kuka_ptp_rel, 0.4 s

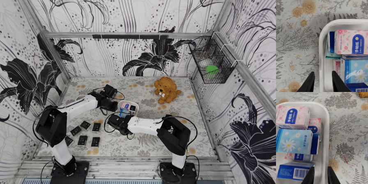R joints 62 103 67 -41 38 73, 260 -36 92, 63 -13 -76, -25 -97 -5, 25. L joints -31 103 75 -39 1 -15, 358 88 102, 35 -20 -92, -30 -95 9, 32. Camera -142 -84 888, 63 1 -77, 1 -100 0

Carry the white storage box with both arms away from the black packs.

R: PTP_REL {A1 -0.16, A2 0.56, A3 -1.94, A4 2.52, A5 0.12, A6 0.16}
R: GRIP(24.8)
L: PTP_REL {A1 -0.10, A2 0.70, A3 -0.13, A4 0.80, A5 -0.12, A6 0.00}
L: GRIP(31.9)
